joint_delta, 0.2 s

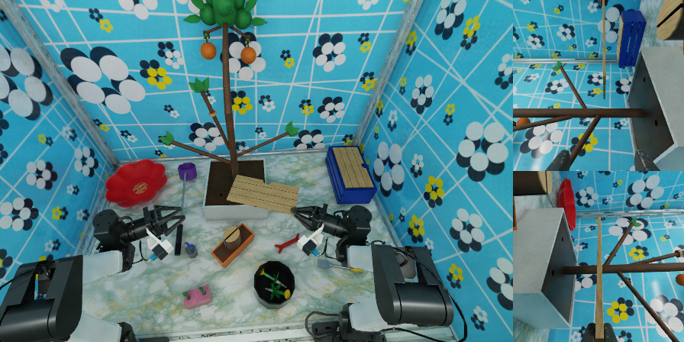R joints -7 86 21 67 -70 -88, 310 -185 193, 46 89 0, 2 -1 100, 5. L joints 5 91 29 64 75 89, 323 170 201, 34 -94 0, 0 0 -100, 45. Camera -65 -43 839, 65 -4 -76, -7 -100 -1

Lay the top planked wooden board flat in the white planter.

R549535547482471485495 L500500500500500500501
